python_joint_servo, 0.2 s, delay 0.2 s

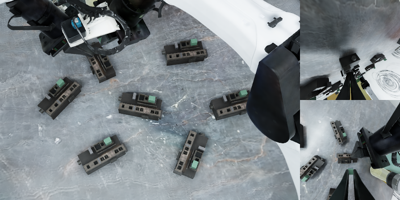R joints 39 133 123 -63 -23 -80, 359 81 119, -2 49 -87, 85 47 24, 13. L joints -13 124 91 -57 34 -39, 377 124 41, -12 -55 -83, 48 -76 43, 0. Camera -5 -1 701, 37 -1 -93, 0 -100 1
right.servo_j([0.680, 2.318, 2.154, -1.098, -0.404, -1.389])
right.gripper.move(0.013)
left.servo_j([-0.227, 2.168, 1.583, -0.987, 0.597, -0.686])
left.gripper.move(0.000)

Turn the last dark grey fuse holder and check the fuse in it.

right.servo_j([0.703, 2.393, 2.150, -1.107, -0.330, -1.356])
right.gripper.move(0.005)
left.servo_j([-0.233, 2.207, 1.556, -0.985, 0.531, -0.687])
